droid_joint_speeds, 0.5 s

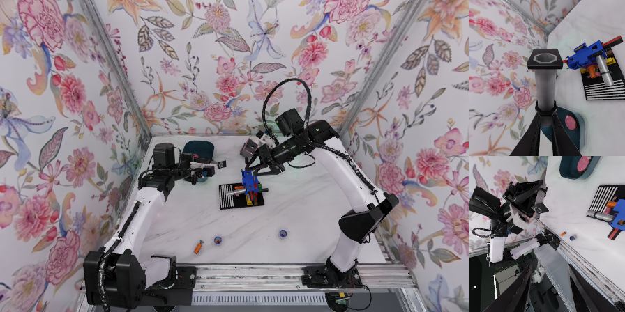R joints 32 105 121 -81 -47 27, 258 3 342, -14 78 -61, 19 -58 -79, 51. L joints -5 70 57 -18 39 80, 344 171 268, 62 -67 -41, -61 -8 -79, 17. Camera -124 71 882, 63 -1 -77, 0 -100 1

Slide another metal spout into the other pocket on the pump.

[0.00, 0.00, 0.00, 0.00, 0.00, 0.01, 0.45, -0.20, -0.02, -0.10, 0.35, 0.21, 0.33, 1.00]
